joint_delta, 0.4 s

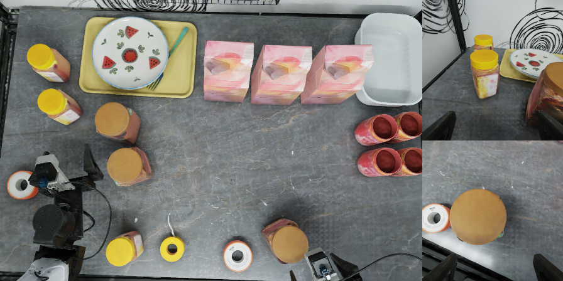R joints 57 30 38 -70 20 26, 125 -222 148, 53 18 -83, 41 -91 6, 88. L joints -4 88 12 62 -15 -5, 356 323 109, 95 21 -23, 22 -98 3, 90. Camera 277 3 865, 15 -1 -99, 2 -100 1

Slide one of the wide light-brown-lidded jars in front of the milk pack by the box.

R507480496526462488501
